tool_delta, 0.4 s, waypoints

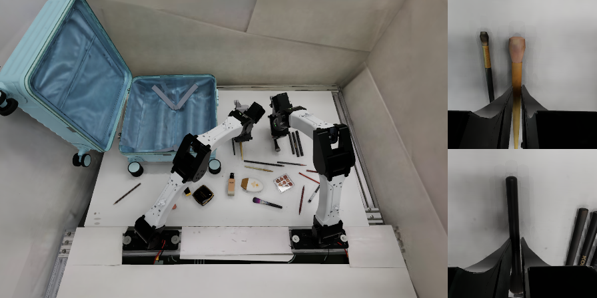R 229 933 618, -6 91 42, 99 1 11, 11. L 72 939 605, -3 87 49, 100 0 6, 9. Camera 965, 0 86 51, 100 0 0

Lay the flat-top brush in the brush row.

R492499511498499501489 L511499512503508498491
